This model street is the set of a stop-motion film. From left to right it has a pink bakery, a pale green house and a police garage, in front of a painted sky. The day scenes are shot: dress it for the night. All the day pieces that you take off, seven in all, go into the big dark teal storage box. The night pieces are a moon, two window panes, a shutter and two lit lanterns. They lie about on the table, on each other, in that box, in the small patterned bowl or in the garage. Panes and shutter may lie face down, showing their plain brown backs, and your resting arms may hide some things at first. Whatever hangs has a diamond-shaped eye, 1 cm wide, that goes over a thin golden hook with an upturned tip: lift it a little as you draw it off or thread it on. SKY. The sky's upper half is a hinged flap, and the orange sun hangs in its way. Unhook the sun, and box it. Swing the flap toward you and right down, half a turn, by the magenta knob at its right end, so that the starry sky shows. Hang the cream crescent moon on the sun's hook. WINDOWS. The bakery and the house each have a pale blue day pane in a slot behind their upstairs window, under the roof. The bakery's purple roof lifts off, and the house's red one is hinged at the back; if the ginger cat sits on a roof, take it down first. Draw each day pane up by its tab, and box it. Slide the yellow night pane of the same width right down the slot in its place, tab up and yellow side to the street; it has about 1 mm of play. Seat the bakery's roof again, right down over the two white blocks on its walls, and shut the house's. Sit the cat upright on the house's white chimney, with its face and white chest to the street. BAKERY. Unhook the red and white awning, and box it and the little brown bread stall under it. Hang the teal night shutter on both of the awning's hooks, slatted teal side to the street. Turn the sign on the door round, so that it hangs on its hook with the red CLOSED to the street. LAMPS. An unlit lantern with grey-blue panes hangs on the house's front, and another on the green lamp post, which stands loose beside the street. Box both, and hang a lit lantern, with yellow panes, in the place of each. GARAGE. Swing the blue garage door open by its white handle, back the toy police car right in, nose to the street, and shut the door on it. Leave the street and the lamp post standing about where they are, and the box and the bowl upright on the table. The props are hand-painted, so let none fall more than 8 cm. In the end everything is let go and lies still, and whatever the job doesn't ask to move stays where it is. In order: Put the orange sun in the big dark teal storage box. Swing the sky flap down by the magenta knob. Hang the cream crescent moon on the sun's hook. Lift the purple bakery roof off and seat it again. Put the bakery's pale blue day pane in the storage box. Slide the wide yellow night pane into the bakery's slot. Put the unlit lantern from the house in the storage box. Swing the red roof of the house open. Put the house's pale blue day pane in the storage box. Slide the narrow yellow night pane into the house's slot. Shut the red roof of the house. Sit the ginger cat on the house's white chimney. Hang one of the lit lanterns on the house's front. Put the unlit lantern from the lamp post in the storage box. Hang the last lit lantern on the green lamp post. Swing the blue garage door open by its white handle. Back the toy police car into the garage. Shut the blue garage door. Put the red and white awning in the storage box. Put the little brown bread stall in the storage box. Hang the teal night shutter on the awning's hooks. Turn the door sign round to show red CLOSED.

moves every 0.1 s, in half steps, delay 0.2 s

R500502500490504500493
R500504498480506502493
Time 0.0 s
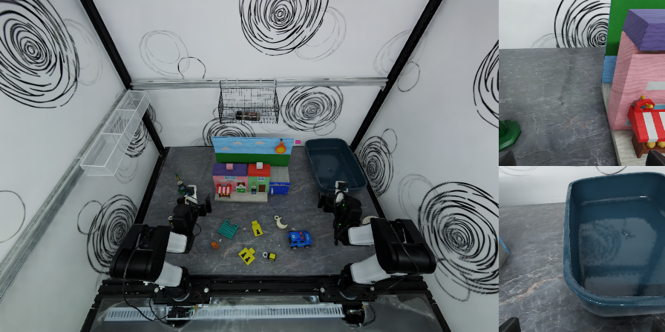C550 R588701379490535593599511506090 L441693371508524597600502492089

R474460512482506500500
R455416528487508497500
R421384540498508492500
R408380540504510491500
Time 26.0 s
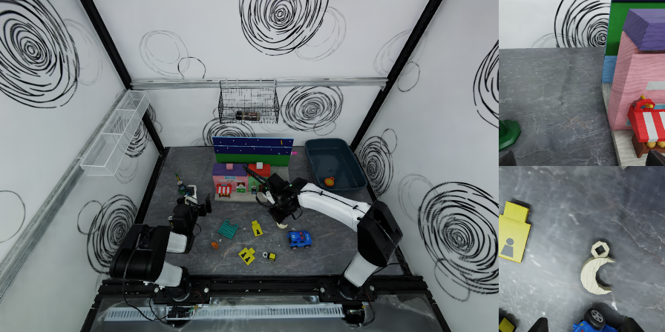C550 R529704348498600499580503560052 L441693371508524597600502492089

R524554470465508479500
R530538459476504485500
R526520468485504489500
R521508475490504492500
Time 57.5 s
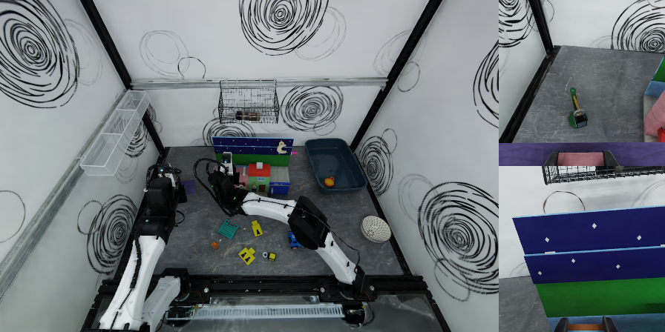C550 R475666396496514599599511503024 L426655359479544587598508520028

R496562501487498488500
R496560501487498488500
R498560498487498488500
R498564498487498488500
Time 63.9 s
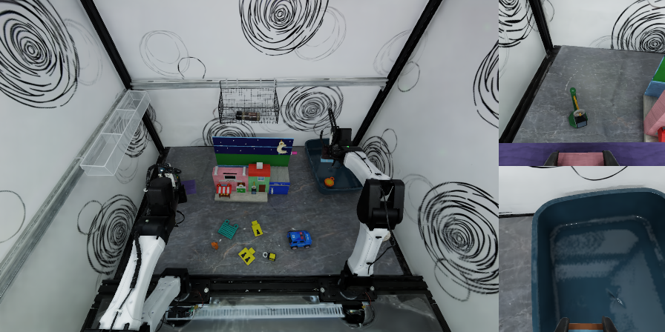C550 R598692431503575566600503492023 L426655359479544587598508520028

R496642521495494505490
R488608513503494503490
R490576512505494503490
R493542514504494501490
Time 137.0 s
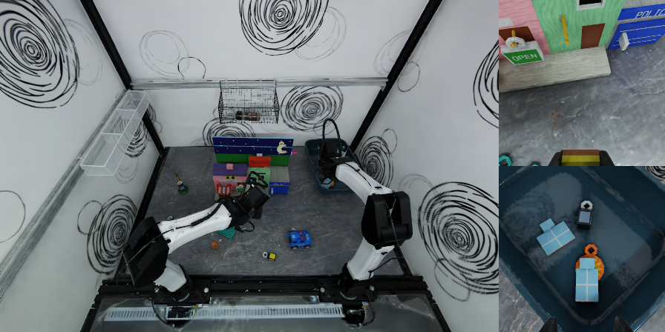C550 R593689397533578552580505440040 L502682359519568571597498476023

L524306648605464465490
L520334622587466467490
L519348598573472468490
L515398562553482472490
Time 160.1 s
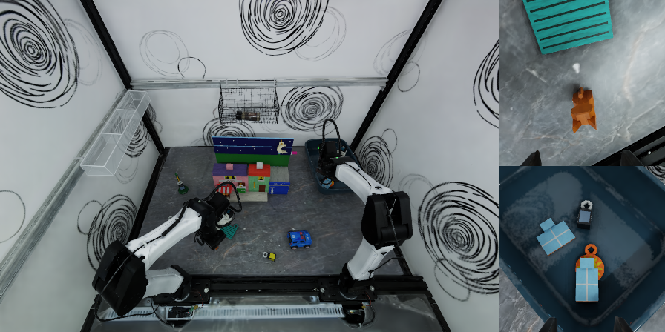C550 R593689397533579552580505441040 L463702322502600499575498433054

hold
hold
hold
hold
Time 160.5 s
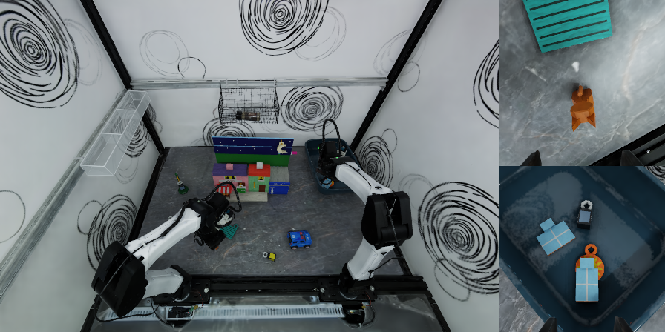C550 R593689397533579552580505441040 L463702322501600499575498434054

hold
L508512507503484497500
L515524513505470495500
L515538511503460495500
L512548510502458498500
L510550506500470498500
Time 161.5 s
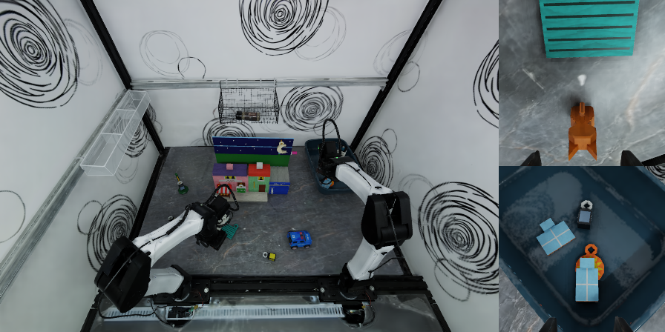C550 R593689397533579552580505441040 L464710323503600500587498451054

L501534496498498502500
L501524496
L502518498
L500514498
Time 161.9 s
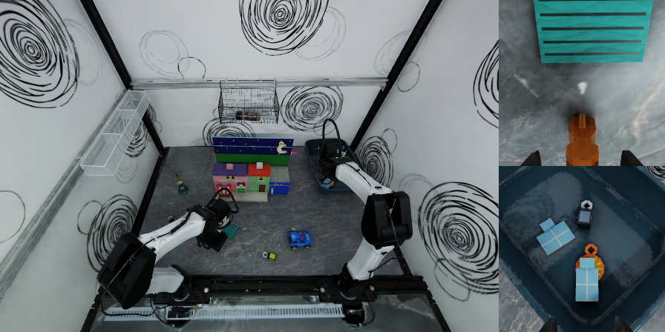C550 R593689397533579552580505441040 L464713323503600500588498452054

L499514496
L499514494
L499512494
L500506498
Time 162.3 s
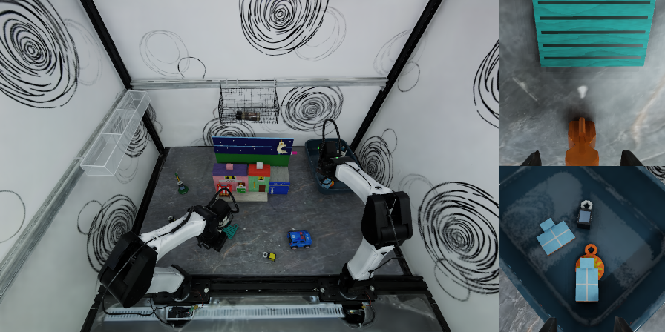C550 R593689397533579552580505441040 L464714323502600500588498452054

hold
hold
hold
L500500498498500500460
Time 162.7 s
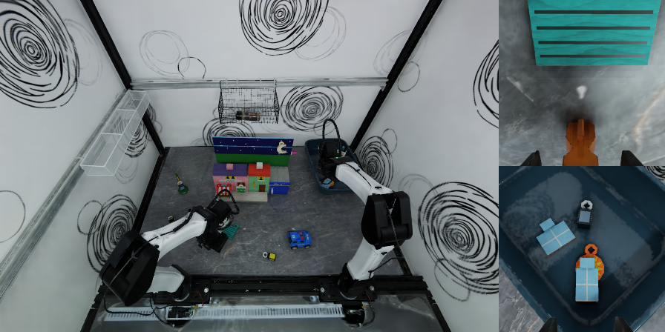C550 R593689397533579552580505441040 L464715322502600500588498453054

L500500498498500500460
L500500498498500500463
L500500500500500500479
L500500500500500500479
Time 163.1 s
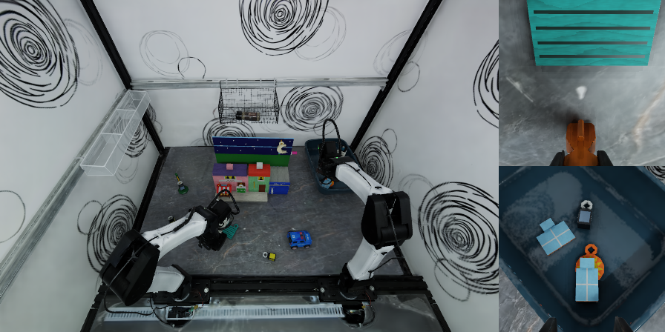C550 R593689397533579552580505441040 L464715322502600499588498453021

L500500500500500500479
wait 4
L500470500
L500440498
L521422514500502500490
L540416526502504498490
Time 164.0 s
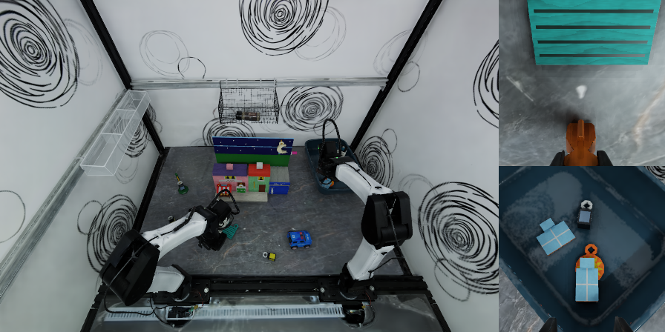C550 R593689397533579552580505441040 L464713322501600498588498453021

L582428550502506498490
L611442568500506500490
L634470582502504500490
L642492590
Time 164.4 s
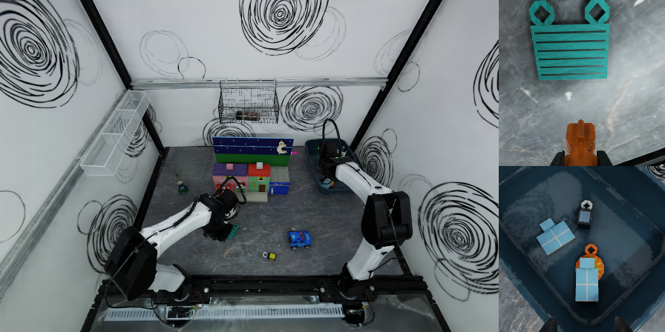C550 R593689397533579552580505441040 L479701332503600500585498448021

L626516581503496497490
L612530574503494495490
L582536556503494495490
L563536546505494495490
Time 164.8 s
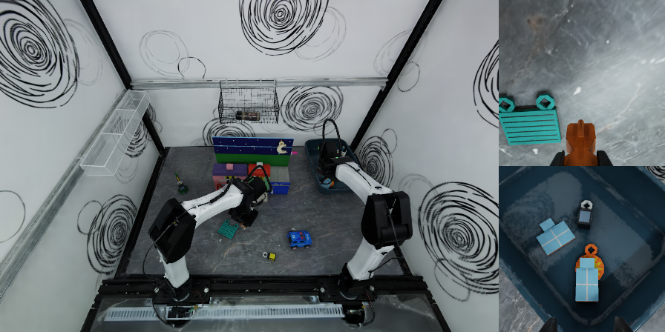C550 R593689397533579552580505441040 L499705345503600500585498447021

L532540524503496497490
L512546510502498500490
L502536502500498500490
L495530497
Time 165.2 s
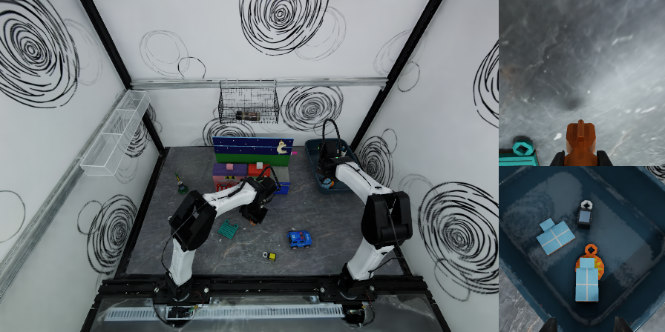C550 R593689397533579552580505441040 L503712348502600500586498449021

L498518500
L500508502
L503504503
L500504502
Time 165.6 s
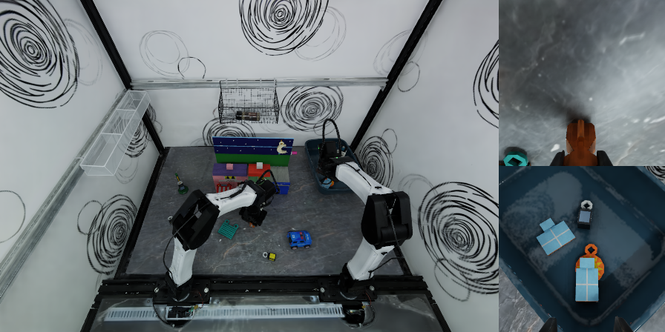C550 R593689397533579552580505441040 L503714347502600499586498449021

L500504502
hold
hold
hold
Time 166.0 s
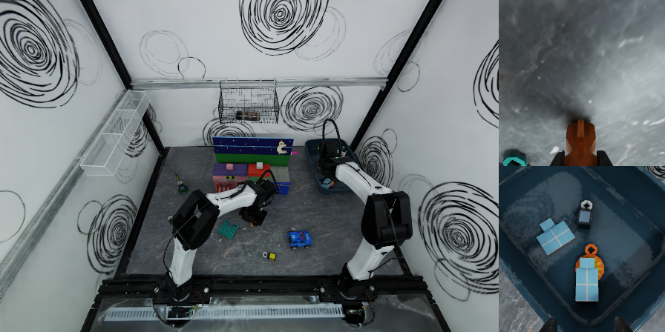C550 R593689397533579552580505441040 L503714347502600500586498449021

hold
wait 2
L498502500498500502515
L498502500498500502515
L500500500498500502513
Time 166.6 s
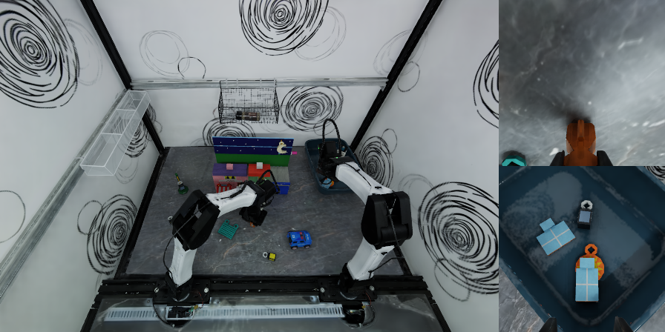C550 R593689397533579552580505441040 L503715347502600500586498449021

L500496502
L503494503
L503494503
L503462503503500497500
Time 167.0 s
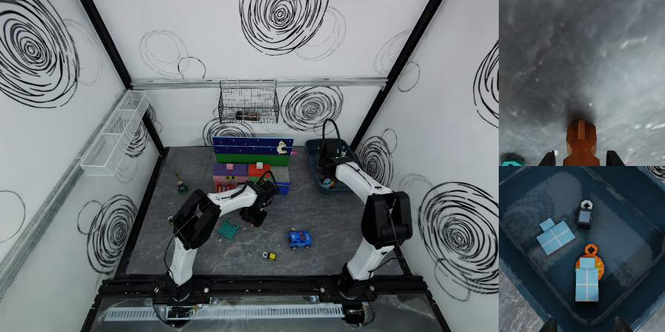C550 R593689397533579552580505441040 L503715347502600499586498449034

L505430505505500495500
L502408508513504495500
L496392509522508495500
L493394506554516486521
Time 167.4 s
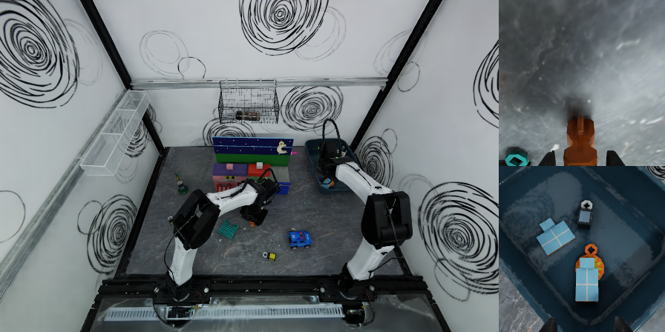C550 R593689397533579552580505441040 L504711348502600500586498449034

L497404505583524478521
L493424487601520466511
L502434491610512452500
L507450496605498437500
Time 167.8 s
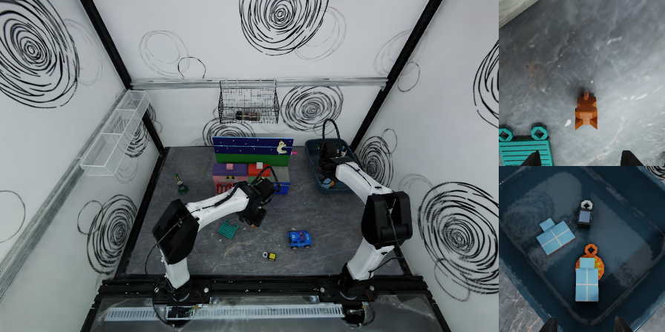C550 R593689397533579552580505441040 L500698342512594531580509441055

L514454497599488426500
L516460499581484419500
L517460494568482416500
L520468508550484430500
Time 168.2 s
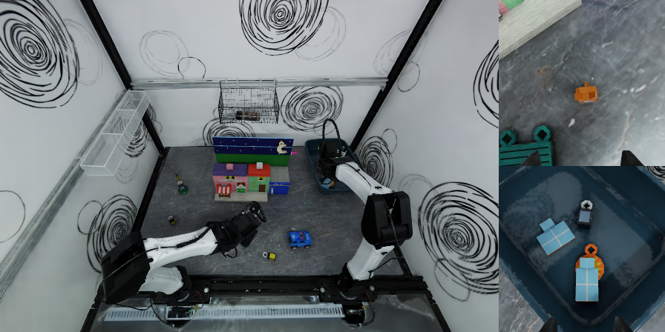C550 R593689397533579552580505441040 L496702333533570563582512444055

L523476513537488443500
L530476534526492458500
L531484540518496470500
L522488536512496481500
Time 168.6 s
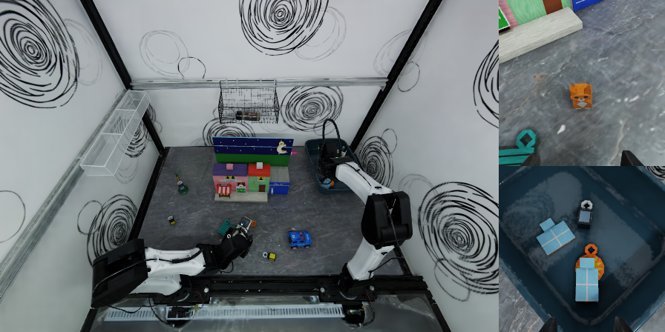C550 R593689397533579552580505441040 L496706333541555573585505448055

L510494527508498490500
L507486515508500490500
L508482510509502492500
L508480509508502490500
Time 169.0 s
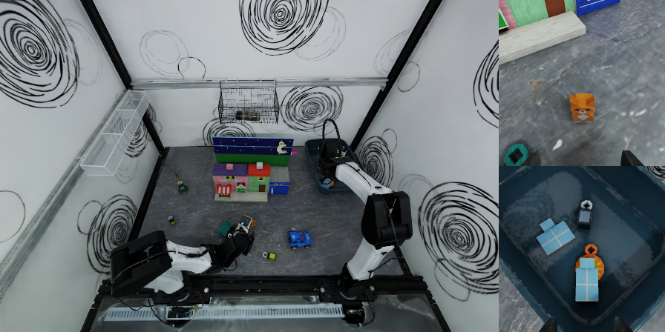C550 R593689397533579552580505441040 L497708336540554574587504450055

L508480507507502492500
L506482507507502492500
L506482507507502492500
L505484505507502492500
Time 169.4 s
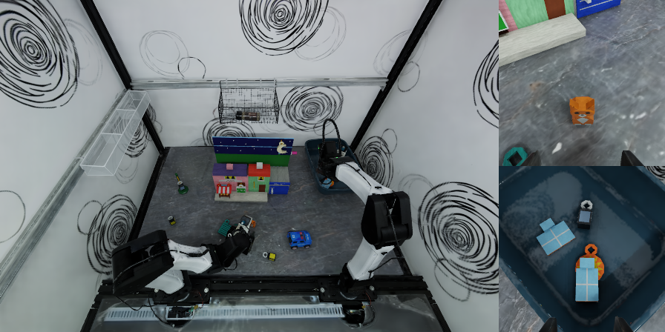C550 R593689397533579552580505441040 L497707337541553574587503450055

L503488503505502495500
L500494500
L500496500
hold
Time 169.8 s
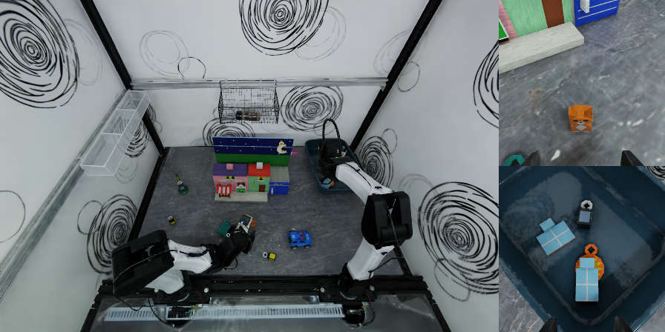C550 R593689397533579552580505441040 L498706337543550575586503449055

hold
hold
hold
hold
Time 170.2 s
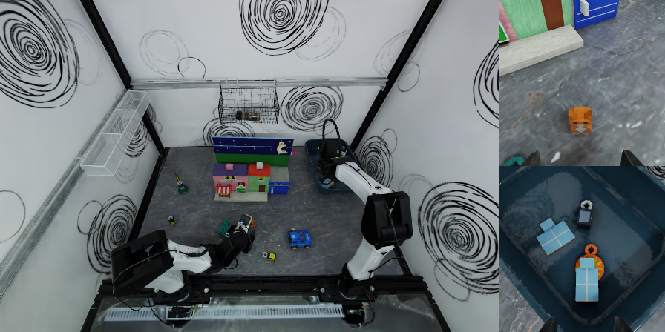C550 R593689397533579552580505441040 L498705337543550575586502449055

hold
L509510512500502502500
L518520527501502504500
L522526534501502506500
L528520537
L532504534
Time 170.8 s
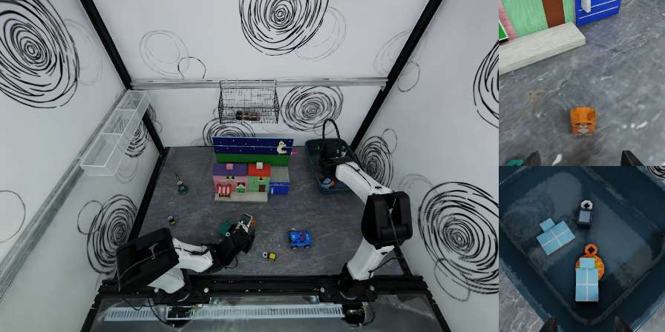C550 R593689397533579552580505441040 L498710339541552575586505449055

L529502533503502495500
L527504529
L525506529
L522500526
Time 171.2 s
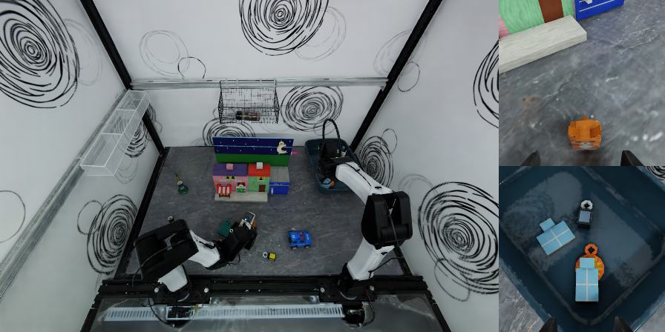C550 R593689397533579552580505441040 L501712344541552575586505449055

L519494522503500497500
L518492517
L515496511
L510500508
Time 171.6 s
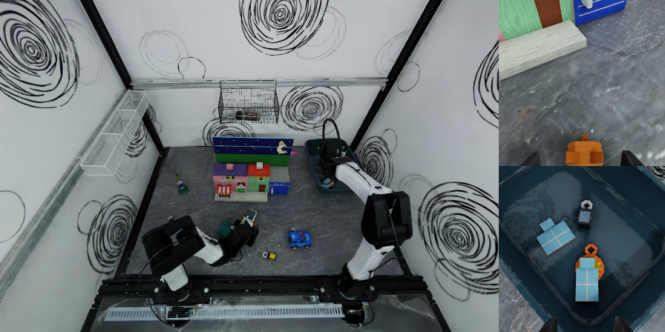C550 R593689397533579552580505441040 L502711346542551575586505449055

L508502507
L508500509
L508500507
L506500507
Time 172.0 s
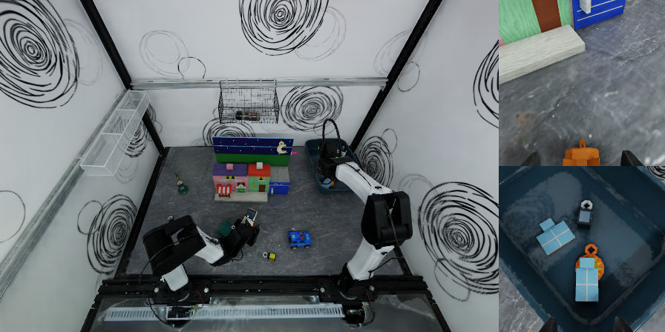C550 R593689397533579552580505441040 L503711347542550575586505449055

L503500503
hold
hold
L500500502500500500460
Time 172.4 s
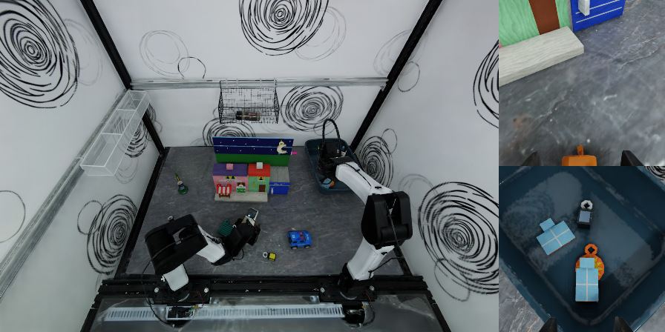C550 R593689397533579552580505441040 L503711347542550575586505449055

L500500502500500500460
L500500500500500500462
L500500500500500500479
L500500500500500500479
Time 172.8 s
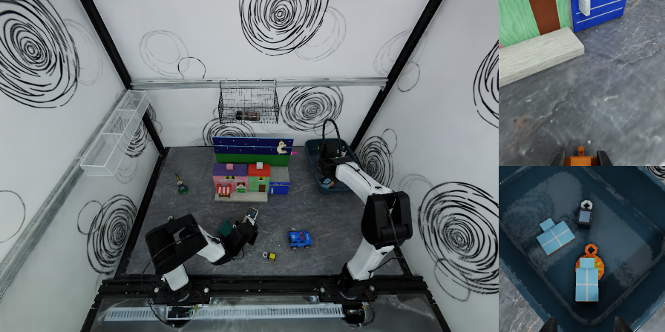C550 R593689397533579552580505441040 L504711347542550576586505449021

L500500500500500500479
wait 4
L490492494495500505490
L483482487490500512490
L478458491491498514490
L475440499491494514490
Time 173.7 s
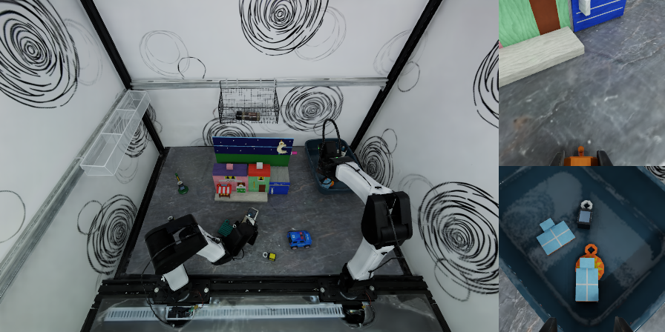C550 R593689397533579552580505441040 L503709347541552575586506449021

L478412521490486512490
L475394538488478513490
L480384561488472513490
L481388576488466511490
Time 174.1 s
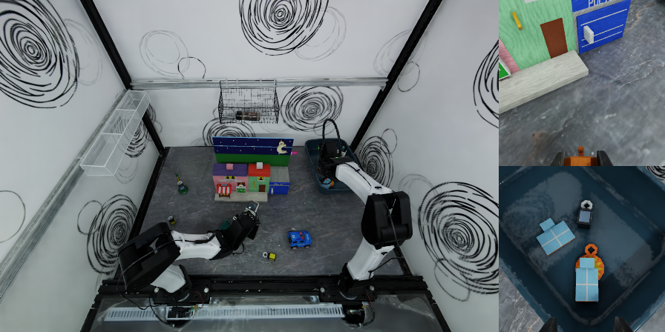C550 R593689397533579552580505441040 L504690353537551577588505453021

L482398586486462511490
L483406592484460512490
L484408596486460511490
L484402598488462509490
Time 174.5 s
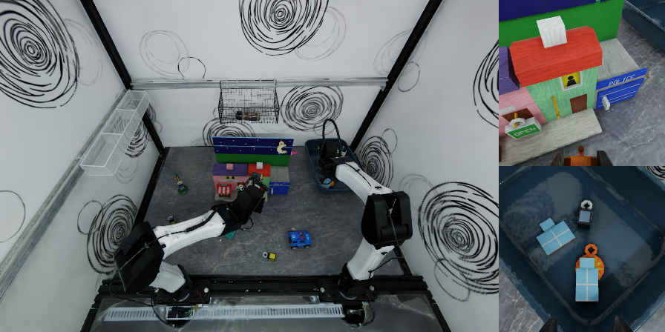C550 R593689397533579552580505441040 L506669369527551582594504467021

L482414590491464508490
L483428581493466508490
L484466567493470508490
L486490560495472507490
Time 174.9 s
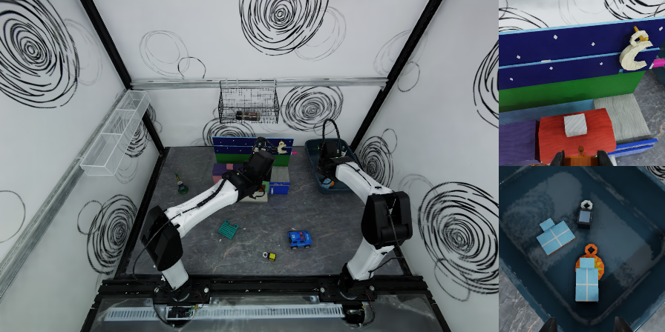C550 R593689397533579552580505441040 L509647389513549586599501484021

L490536541495480505490
L495564526495486505490
L494554510498490502490
L495530505502492500490
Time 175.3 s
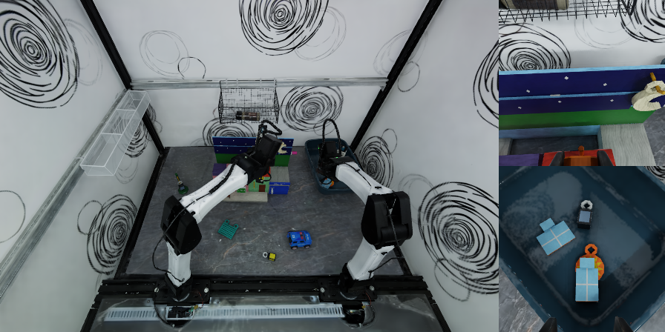C550 R593689397533579552580505441040 L509650396506551586600504491021

L493508504503492497490
L493500504503494497490
L492504500502494498490
L492506500500494500490
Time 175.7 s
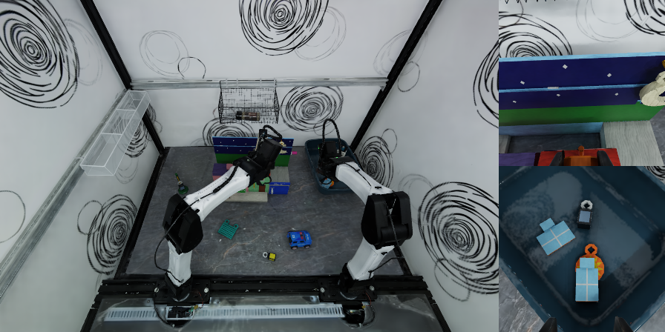C550 R593689397533579552580505441040 L510652397506550586600503492021

L489508498500494500490
L491506498
L493506497
L496498499
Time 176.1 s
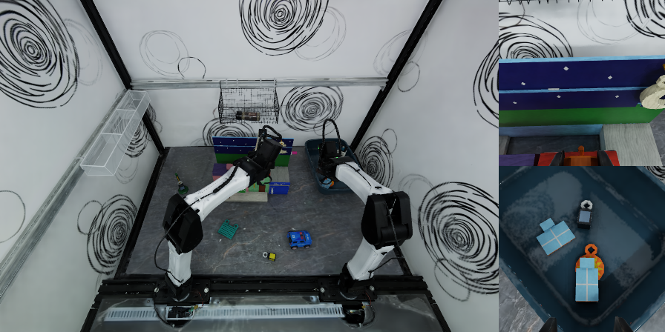C550 R593689397533579552580505441040 L509653397504550587600503494021

L498496498
hold
hold
hold
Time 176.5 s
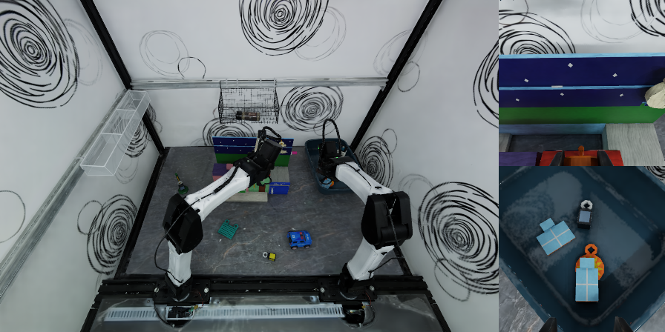C550 R593689397533579552580505441040 L508653397503550587600503495021

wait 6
L500508500
L502518502503500497490
L502528502
L502526502503500497490
L503508503505500495490
L502500502503500495490
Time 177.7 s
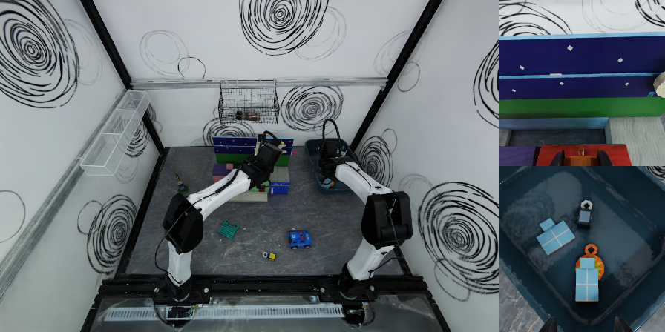C550 R593689397533579552580505441040 L508660397502551586600504495021

hold
hold
hold
hold
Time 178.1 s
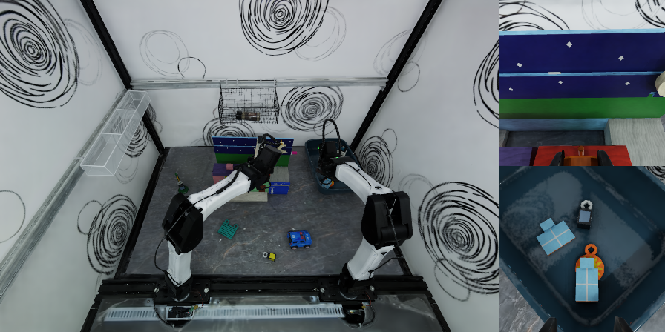C550 R593689397533579552580505441040 L508660397503550587600503495021

R482516471488488501517 L500500500500502500514
R461532441476474501517 L500500500500502500514
R431540398462454502510 L500500480497502503513
R402528370455436501500 L497496460493502506500
R387514356453424502500 L498480441495502503500
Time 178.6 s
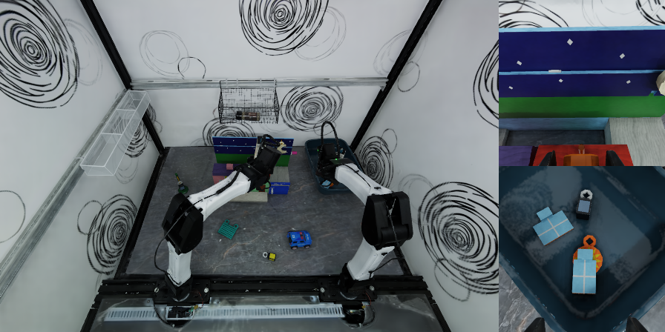C550 R588695388528584546587498450057 L508661396502551586600504495034

R384510351453418502500 L498464433
R387520346449416499500 L470472429497506503500
R390528341446414495500 L437488434493510504500
R387528346443410494500 L391508431487510507500
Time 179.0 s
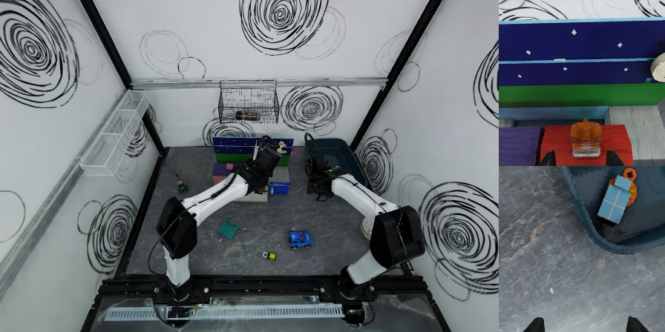C550 R569696367511593535599492490057 L506656386505552585600503493034

R386524351443410492500 L369510434485510507500
R390522352444408487500 L363510435485510507500
R393522353443408484500 L369512434485510507500
R393522355444410479500 L389514442485508507500
